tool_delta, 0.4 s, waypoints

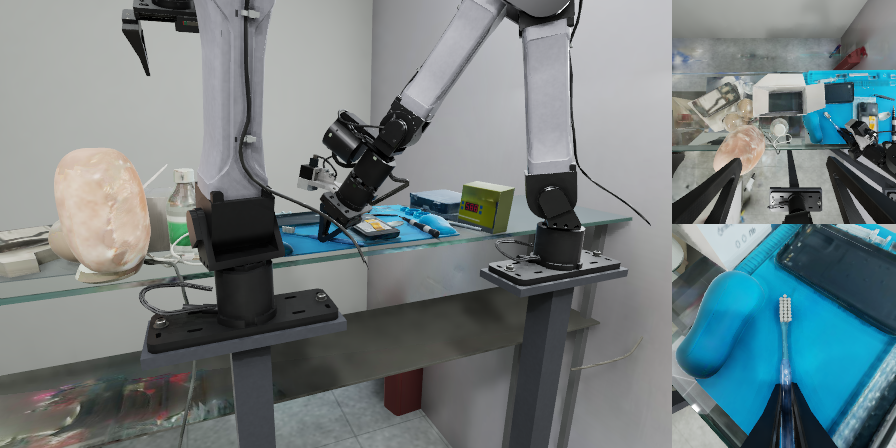R -21 206 709, -52 81 28, 50 2 87, 12. L -240 -87 637, -16 88 45, 94 -1 35, 92. Camera 222, 0 25 97, 100 0 0

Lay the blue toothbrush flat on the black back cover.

R515501477497494500488
